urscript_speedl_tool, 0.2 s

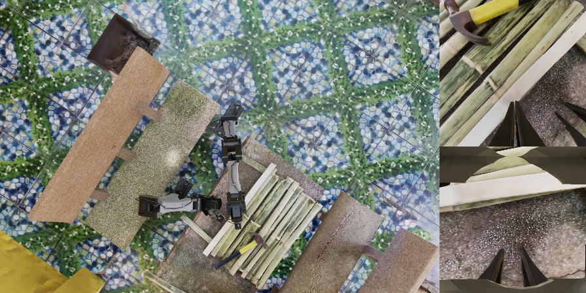R -57 1982 -347, 38 85 -37, -71 1 -70, 29. L 58 1932 -363, 6 86 -51, -99 0 -11, 3. Camera 2012, -2 100 0, 100 2 0

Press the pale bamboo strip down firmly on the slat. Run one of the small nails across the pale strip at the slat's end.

speedl(in_tool([-0.004, 0.000, 0.007, 0.00, 0.00, 0.00]), a=5) # right
rq_move(177) # right
speedl(in_tool([-0.021, -0.001, 0.036, -0.02, 0.02, -0.02]), a=5) # left
rq_move(247) # left
